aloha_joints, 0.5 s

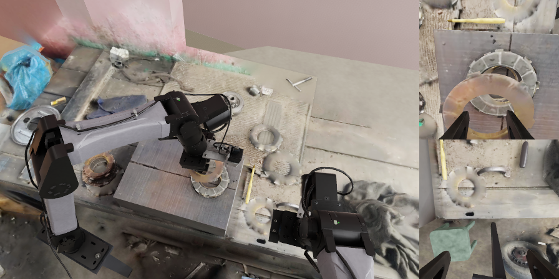R joints 22 77 69 -68 3 9, 250 -214 175, 23 5 -97, 22 -98 0, 91. L joints -35 109 98 -68 7 41, 321 64 153, 9 -19 -98, -97 -23 -5, 46. Camera 8 -110 861, 47 24 -85, 45 -89 0
[-0.615, 1.900, 1.719, -1.191, 0.116, 0.720, 0.50, 0.375, 1.336, 1.198, -1.191, 0.051, 0.155, 0.99]

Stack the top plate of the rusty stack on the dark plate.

[-0.655, 1.979, 1.779, -1.212, 0.140, 0.767, 0.71, 0.375, 1.336, 1.198, -1.191, 0.051, 0.155, 1.00]
